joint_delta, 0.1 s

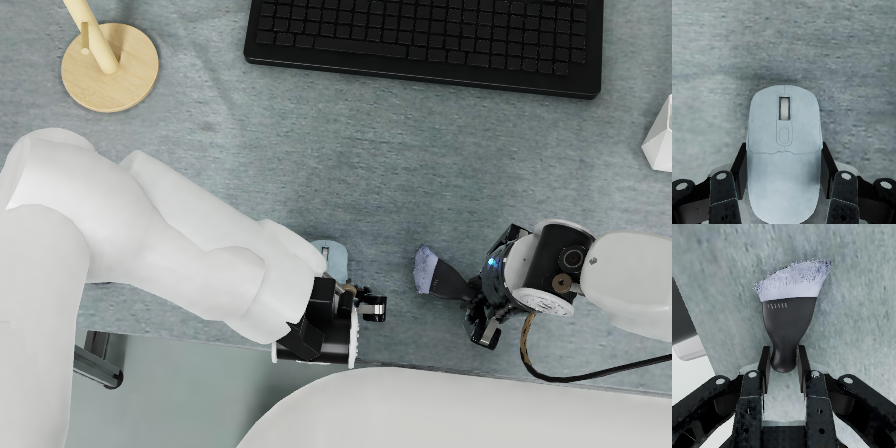R joints -57 -27 101 -94 33 2 50, 311 -116 30, 6 20 -98, 95 -30 0, 27. L joints -67 5 -123 -96 84 50 45, 311 57 17, 42 1 -91, 2 -100 0, 55. Camera 94 25 981, 29 2 -96, 8 -100 0

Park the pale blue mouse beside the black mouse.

R500500500500500500500473 L496504501492503501502460
